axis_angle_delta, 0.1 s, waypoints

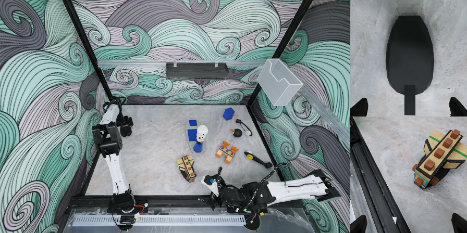R 54 -84 108, 39 67 -64, 86 -51 -1, 98. L 450 416 72, 9 7 -99, 37 -93 -3, 97. Camera -138 68 869, 66 -1 -75, 0 -100 0

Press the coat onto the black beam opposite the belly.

right position: 0.0 0.0 0.0; rotation: 0.67 0.67 0.32 0.3; gripper: 9.8
left position: 1.4 0.4 -1.7; rotation: -0.48 -0.86 -0.18 2.2; gripper: 9.7
